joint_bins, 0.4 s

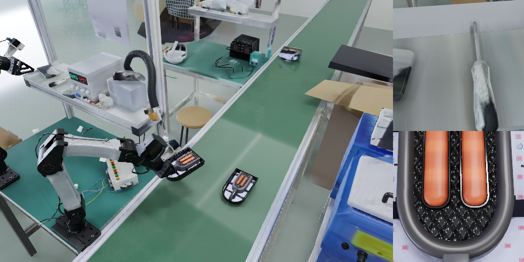R joints -37 85 62 -25 -11 -13, 345 -499 171, 64 -24 -73, -35 -94 0, 29. L joints -4 71 112 -72 3 1, 287 253 454, 85 -10 -52, -12 -99 0, 46. Camera -316 -1040 1018, 67 43 -60, 54 -84 1

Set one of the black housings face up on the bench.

122 93 112 107 117 116 0 128 128 128 128 128 128 129
